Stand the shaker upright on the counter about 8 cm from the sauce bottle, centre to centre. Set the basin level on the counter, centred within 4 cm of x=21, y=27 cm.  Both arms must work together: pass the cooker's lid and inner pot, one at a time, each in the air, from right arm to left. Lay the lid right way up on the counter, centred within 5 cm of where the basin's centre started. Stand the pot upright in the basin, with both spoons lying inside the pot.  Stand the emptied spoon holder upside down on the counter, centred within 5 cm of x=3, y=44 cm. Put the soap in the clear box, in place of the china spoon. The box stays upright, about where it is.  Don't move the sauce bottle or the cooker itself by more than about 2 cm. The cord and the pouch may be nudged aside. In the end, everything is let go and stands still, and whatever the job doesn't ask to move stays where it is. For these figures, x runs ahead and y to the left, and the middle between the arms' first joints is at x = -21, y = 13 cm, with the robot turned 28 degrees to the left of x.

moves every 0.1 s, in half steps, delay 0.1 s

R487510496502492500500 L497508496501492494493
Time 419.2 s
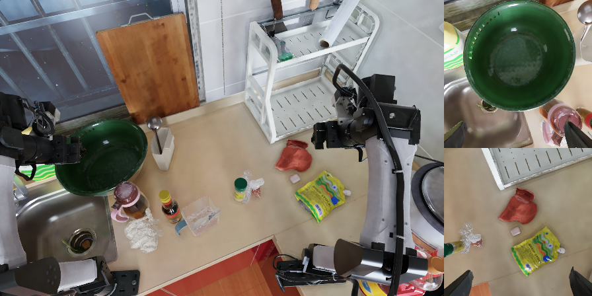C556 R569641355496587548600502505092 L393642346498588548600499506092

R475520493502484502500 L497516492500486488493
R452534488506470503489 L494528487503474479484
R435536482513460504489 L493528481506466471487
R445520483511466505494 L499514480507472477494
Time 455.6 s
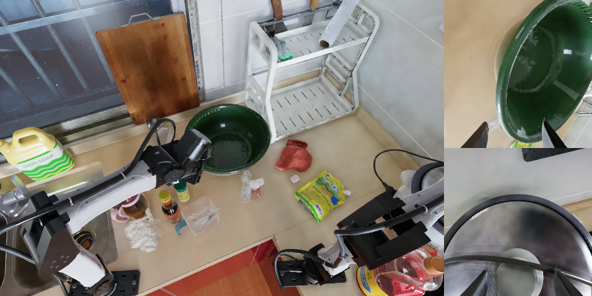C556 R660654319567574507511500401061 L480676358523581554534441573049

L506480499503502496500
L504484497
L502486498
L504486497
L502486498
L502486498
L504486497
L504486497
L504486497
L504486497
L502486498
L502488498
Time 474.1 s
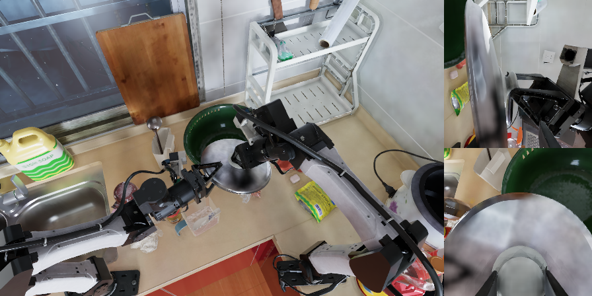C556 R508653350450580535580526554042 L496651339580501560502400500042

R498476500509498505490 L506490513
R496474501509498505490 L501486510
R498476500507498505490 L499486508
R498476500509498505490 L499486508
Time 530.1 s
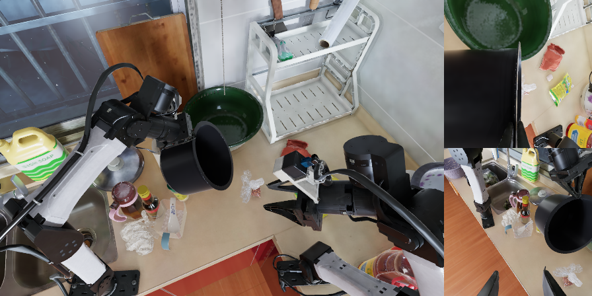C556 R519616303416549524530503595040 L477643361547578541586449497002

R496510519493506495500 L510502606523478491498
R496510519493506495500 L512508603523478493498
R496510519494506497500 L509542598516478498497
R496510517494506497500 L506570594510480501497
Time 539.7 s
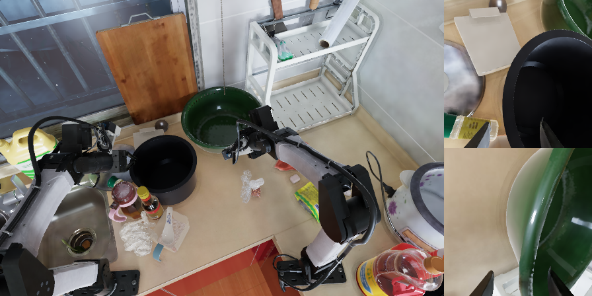C556 R515688385469579553461438569050 L423676360537577552593467482045

R490502515 L509536523498494500500
R490502515 L511534521496494501500
R490504515 L508534517494494501500
R488502518 L508528517496496503500
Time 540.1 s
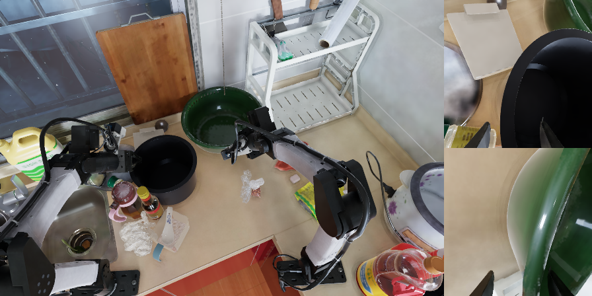C556 R514690387469579553461438569050 L425680363537577552593467482045

R488502518 L506526517
R490496513 L506522511
R489490511 L506520511
R489484511504498503500 L506520511
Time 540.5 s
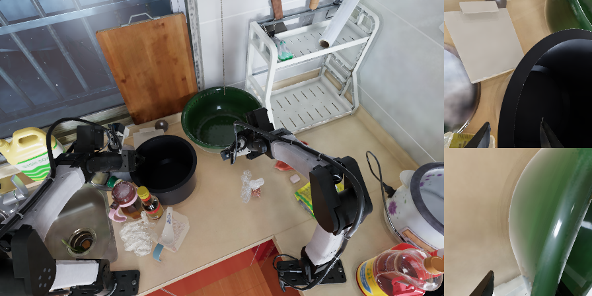C556 R514692388470579553461439569050 L426682365537577552593467482045

R489484509 L506524513
R491486509 L506524513
R491484509 L503520510
R491484509 L501514508
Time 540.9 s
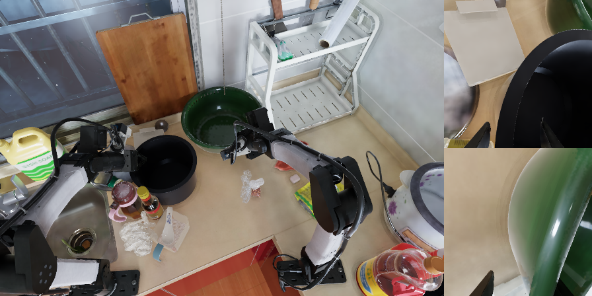C556 R514692388470579553461439569050 L427685366537577551593467482045

R491484509 L501510506
R491484509 L501510508
R491484509 L501510508
R491486509 L501510506
R491486509 L501508506
R493492505 L501508506
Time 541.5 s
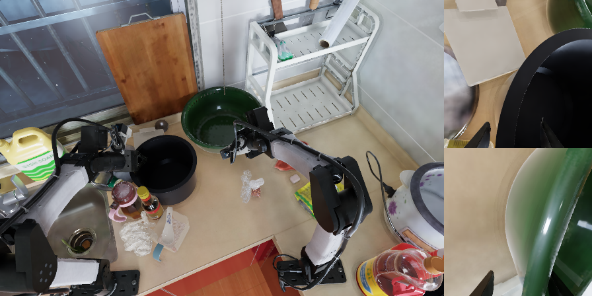C556 R514691389469578554461438568050 L427685366537577551593467483045

R494494503 L501508506
R494494503 L501508506
R494494503 L501508506
R494494503 L501508506
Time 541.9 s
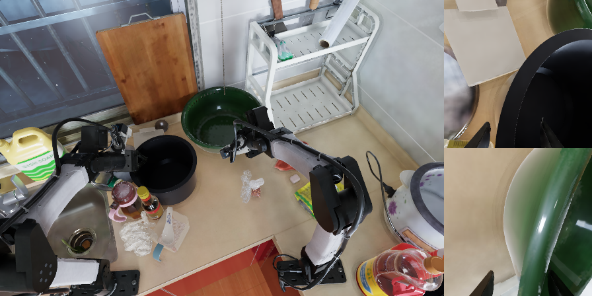C556 R514691389469578554461438568050 L427685366537578551593467483045

R494494503 L501506504
R494494503
R494496503
R496498501
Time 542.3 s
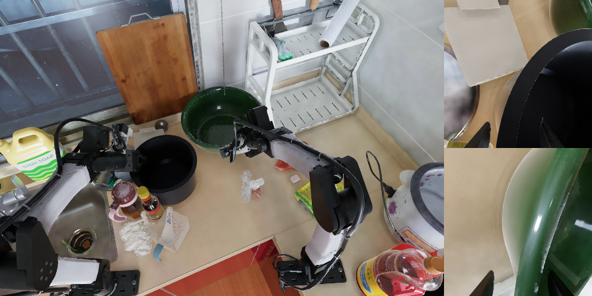C556 R513690389469578554462437568050 L427686366536578551593468484045

hold
R496498499
R496498499
hold
R496498499
R496500499
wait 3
R496500499500500500460 L500506500
R498500498500500500460 L500512500
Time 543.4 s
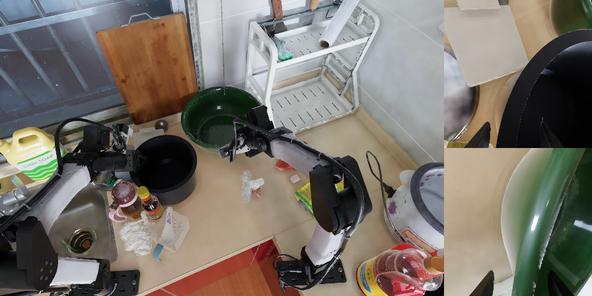C556 R513690389469578554462437568039 L427686367536578551593468484045

R498500498500500500472 L500514498
R503496504502502502489 L499510496498500500460
R504496503502502500490 L500504498500500500460
R504496503502502500490 L500502498500500500477
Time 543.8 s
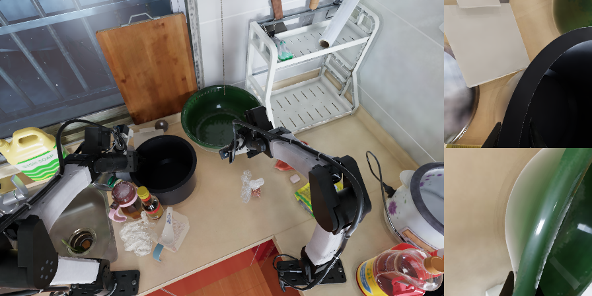C556 R512691389468578553460438568011 L427687368536577553593468484014

R504496503 L497506494498500500486
R504496503 L495506495498500500486
R504496503 L497506494498500500486
R504496503 L497506494
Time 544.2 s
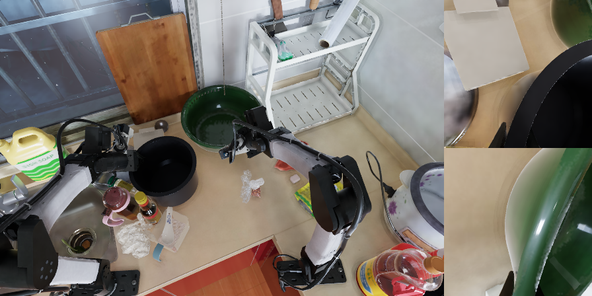C556 R512691389468578553460438568011 L427687368536577553593468484014

R504496503 L495506495
R504496503 L495506495
R504496503 L497506492
R504496503 L495506495
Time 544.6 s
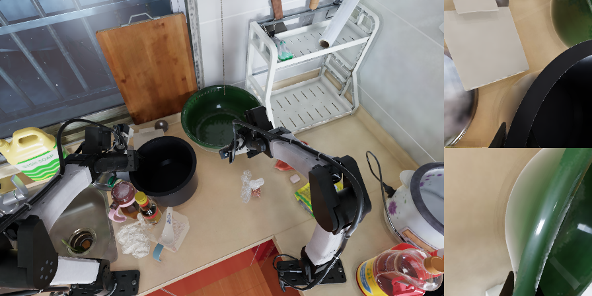C556 R512691389468578553460438568011 L427687368536577553593468484014

R504496503 L495506495
R502496502 L495506495
R504496501 L495506495
R504496503 L495506495
R504496501 L497506494
R504496503 L499506494
R504496503 L499506494
R504496503 L499506494
R504496501 L499506494
R504496501 L501506494
R502496502 L501506494
R504496501 L499506494
R504496501 L499506494
R504496501 L499506494
R504496501 L501496496
R504496501 L502486498
R502496502 L504472499
R502496502 L505458505
L506444513
L511430523508500497490
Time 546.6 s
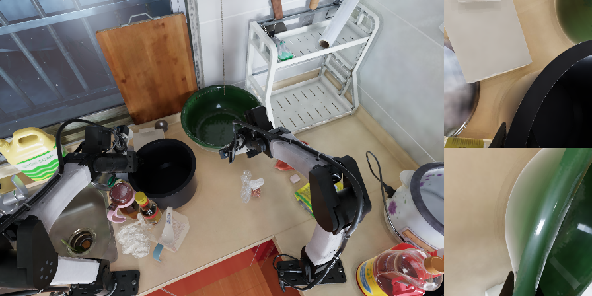C556 R512691389468578554460438567011 L426687365533581548594469487014

L518416530511502494490
L523406535513502492490
L525410535517504490490
L525418533519504487490
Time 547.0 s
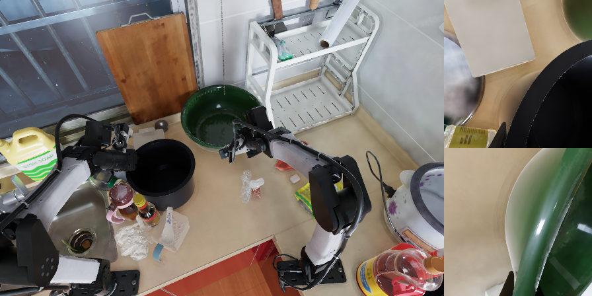C556 R512691389468578554460438567011 L426684365530584545595472488014

L524428529519504487490
L524432527518504486490
L524430529518504486490
L524430527518504486490
L524430529518504486490
L524430529518504486490
L524430527518504486490
L524430529518504486490
L524432529518504486490
L524430529518504486490
L526430527518504486490
L500500500500500500490
hold
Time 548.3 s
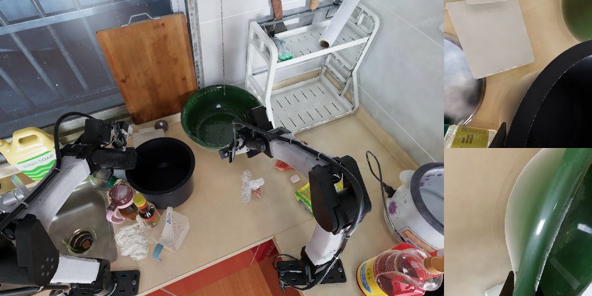C556 R512691389468578554460438567011 L425684365529584545596473489014

L502496502
L507482507503502496490
L507482507505502495490
L507480509506502497490
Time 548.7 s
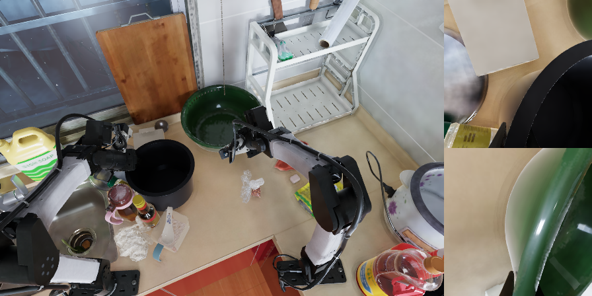C556 R512690389468578554461437567011 L425686365528585544596474489014

L507478509506502497490
L507478509506502497490
L507478509506502497490
L507478509506502497490
L507478509506502497490
L505478509506502497490
L505480509506502497490
L505480509506502497490
L505480509506502497490
L505480509506502497490
L505480509506502497490
L505480509506502497490
L505480509506500497490
L505480509506500497490
L505482509506500497490
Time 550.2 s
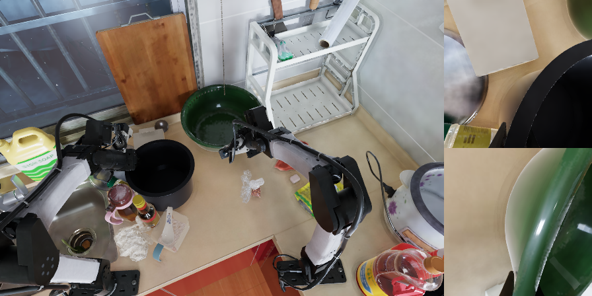C556 R512690389468578554461437567011 L425686365528585544596475488014

L505482509506500497490
L505482507506500497490
L510476513507500495490
L514470518509500493490
L517466522511500491490
L520462526511500491490
L521464525511500489490
L521466523511500489490
L519470520509498489490
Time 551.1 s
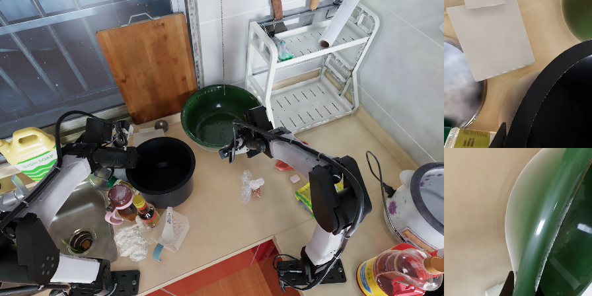C556 R512690389468578554461437567011 L426684366528584546596475487014

L516472518509498489490
L516472518509498489490
L514474518507498489490
L514474516507498489490
L514474516507498489490
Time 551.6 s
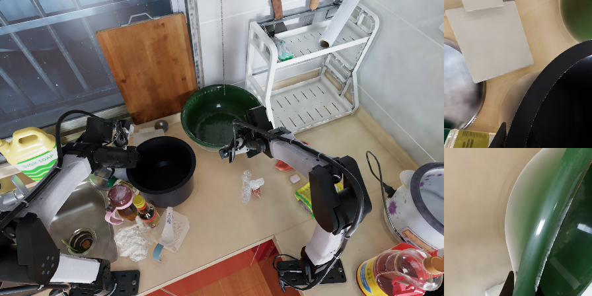C556 R512690389468578554461437567011 L426684367529584546596475487014

L514474514507498489490
L514474514507498489490
L514474514507498489490
L514478512507498489490
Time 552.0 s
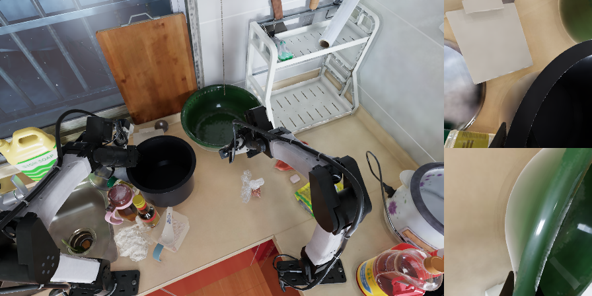C556 R512690389468578554461437567011 L426683367529583547596474487014

L514472512507498491490
L513466510505500491490
L514456512505500493490
L513454510505500493490
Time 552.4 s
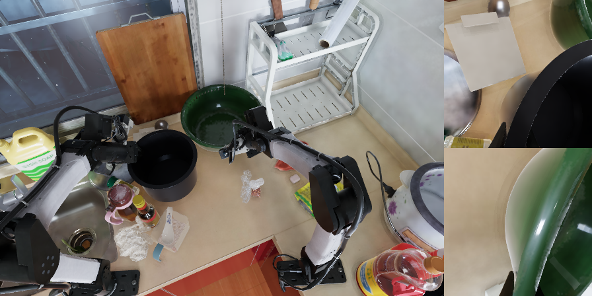C556 R512690389468578554461437567011 L428677370532580551595471487014

L513460508503500494490
L513462506501500494490
L511456507
L511450509
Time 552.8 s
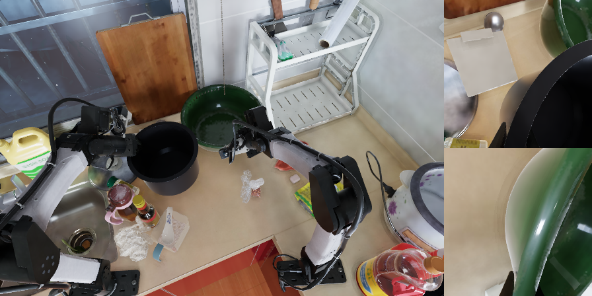C556 R512690389468578554461437567011 L430670372534579552594469486014

L511444509
L511442509
L509442509
L507444509
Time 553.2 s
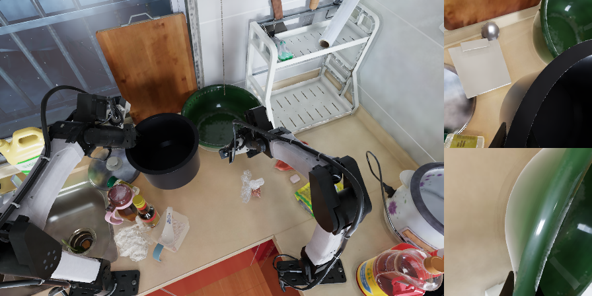C556 R512690389468578554461437567011 L431662373534578552594468486014

L507440509502500498490
L507438509
L507434509
L509432509504498497490
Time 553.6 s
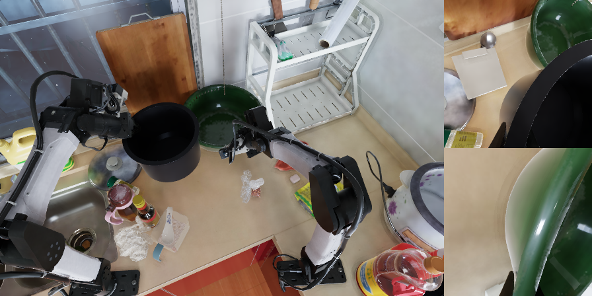C556 R512690389468578554461437567011 L432650375535578552594468485014

L509432509
L507434507
L503458506
L501484506
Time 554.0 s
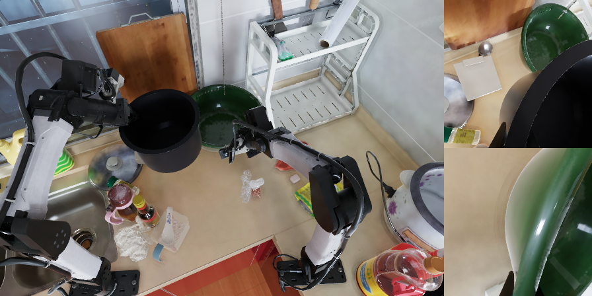C556 R512690389468578554461437567011 L434638376536576554593467485014

hold
L500508498
L500506498
L498504498
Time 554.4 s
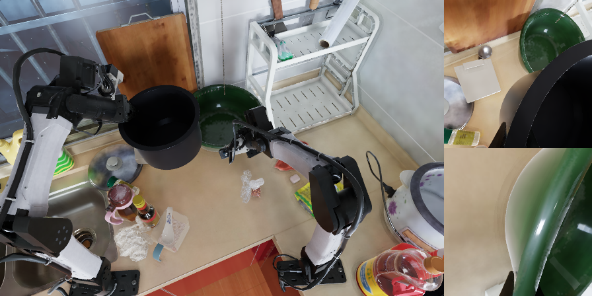C556 R512690389468578554461437567011 L434638376536577553593467485014

hold
L498502498
hold
L498502498
L498504498
L498504498
L498504498
L498504498
R501488492 L498504498
R502478484 L498504498
R505470465 L498504498
R508470453 L498504498
R508484436
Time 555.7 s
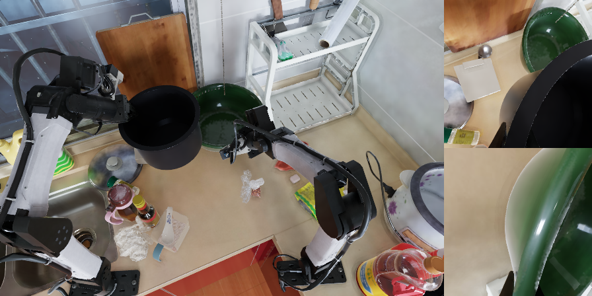C556 R514686385468577555460437566011 L434638376536577553593467485014

R507498429
R506508423494502503490
R504512425492500503490
R501510445494500503490
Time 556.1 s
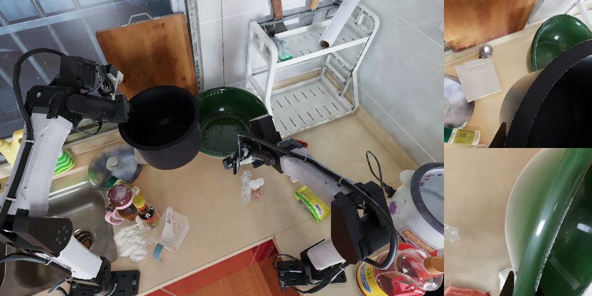C556 R516684375469577556460436566011 L434638376535577553593467486014

R498512454494500503490
R499516458494500501490
R499518460494500501490
R497518464494500501490
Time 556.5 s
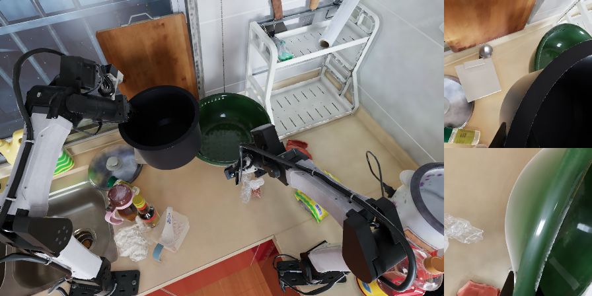C556 R517684367469576556461436566011 L434638376535577553593467486014

R497522474494500501490
R495526480492500501490
R496530486494500501490
R494526489
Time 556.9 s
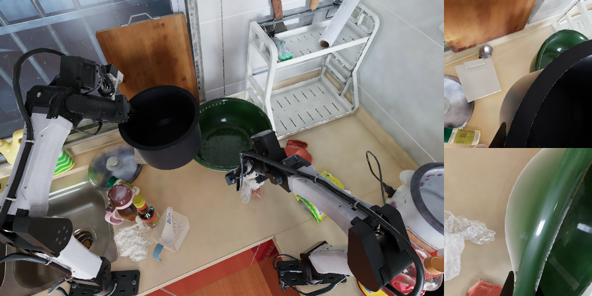C556 R517686364469577556461436566011 L434638376535577553593467486014

R493524493
R491522495
R491518495
R491516495
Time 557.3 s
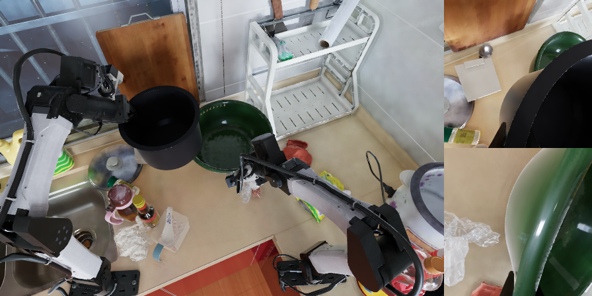C556 R518688363469577556461436566011 L434639376535577553593467486014

R491514495494498503540
R489512495494498503540
R491516493494498501526
R493522493492498499500
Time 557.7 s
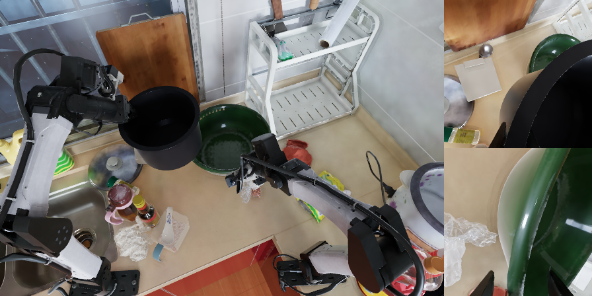C556 R517687364469575558462434565050 L434639376535577553593467486014

R493522491490498499500
R493522491490498499500
R493522491490498499500
R493522491490498499500
R493522491490498499500
R493522491490498499500
R495522493492498499500
R497520494492500499500
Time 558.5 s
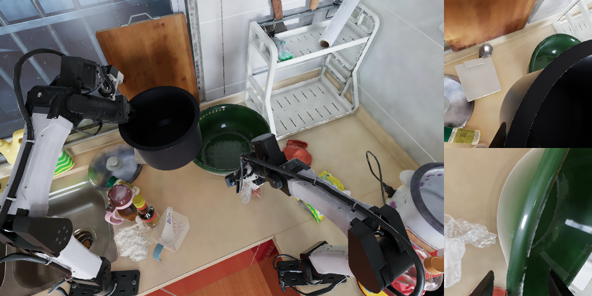C556 R517687363469576557462435565050 L434639376535577553593467486014

R497518494494500499500
R497516494494498499500
R497516494494498499500
R497516496494498499500
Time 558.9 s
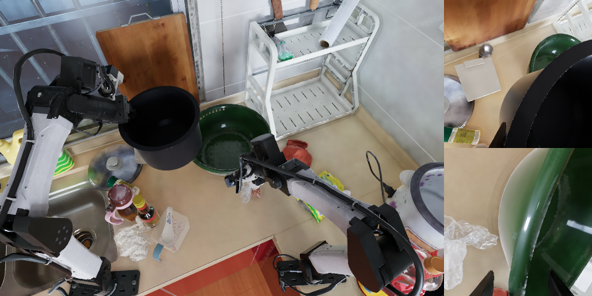C556 R517688363468576557462435566050 L434639376535577553593467486014

R497516496494498499500
R499516496
R499514496
R499514496
R497514496
R497512496
R497510496
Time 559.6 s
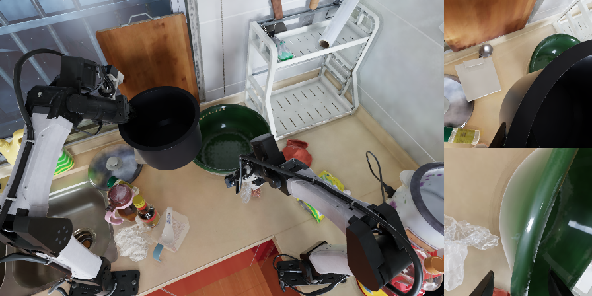C556 R517688363469577556462436566050 L434639376535577553593467486014

R497508496
R497508496
R497508496
R497508496
R497508496
R498508498
R498508498
R498506498
hold
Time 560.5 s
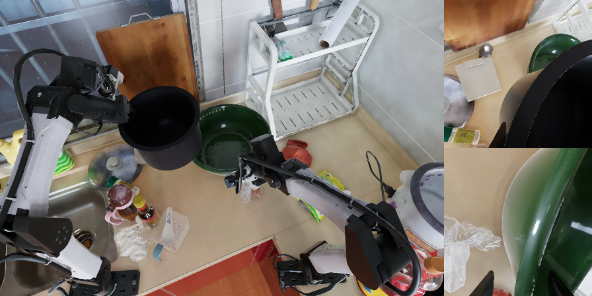C556 R517689363469577555461437567050 L434639376535577553593467486014

hold
hold
hold
hold
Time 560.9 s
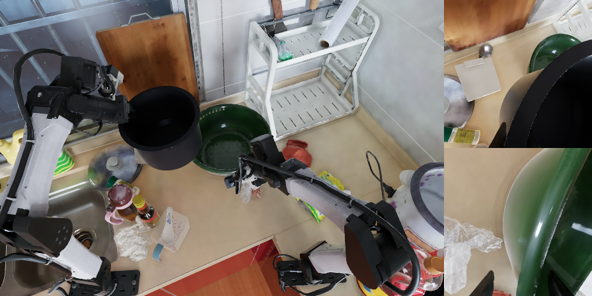C556 R517690363468578555461437567050 L434639376535577553593467486014

hold
R507480491 L517502504502494498490
R512460480 L533506506502486498490
R512432480 L556510509504474497490
R508404487513500506500 L566506510507462495490
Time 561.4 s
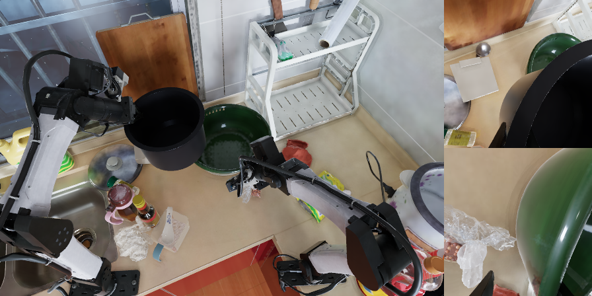C556 R519690359471582550459442571050 L438641377534577553594467488014

R504422497513500506500 L539498507506466497490
R501424492511500505500 L532498512506460497490
R502422482506498501500 L537498521510458497490
R498428486508498503500 L523498525510462499490
